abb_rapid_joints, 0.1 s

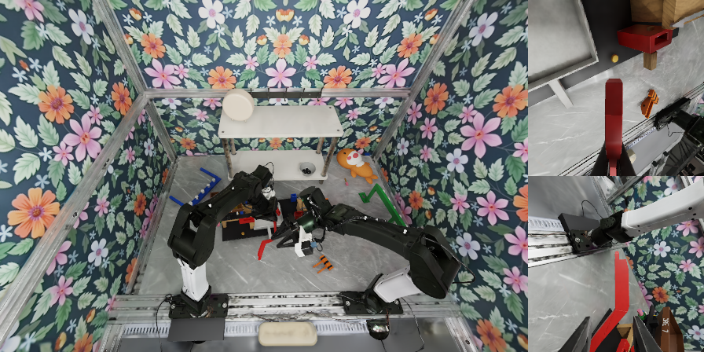R joints 41 86 54 -17 -64 -101, 159 30 207, -38 86 -33, 41 48 78, 37. L joints -31 105 84 -59 32 -27, 277 32 140, -16 -51 -84, -9 -84 53, 8. Camera -125 84 908, 63 -1 -78, -2 -100 0
T_ROB_R: MoveAbsJ [41.4,85.5,54.3,-16.6,-64.2,-101.3], vmax, fine, tool0;
T_ROB_R: g_MoveTo 36.8;
T_ROB_L: MoveAbsJ [-31.3,105.2,84.4,-59.2,32.0,-26.6], vmax, fine, tool0;
T_ROB_L: g_MoveTo 7.7;

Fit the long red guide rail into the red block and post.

T_ROB_R: MoveAbsJ [41.2,85.7,56.3,-18.6,-65.4,-102.7], vmax, fine, tool0;
T_ROB_R: g_MoveTo 37.6;
T_ROB_L: MoveAbsJ [-31.3,105.2,84.4,-59.2,32.1,-26.6], vmax, fine, tool0;
T_ROB_L: g_MoveTo 0.0;
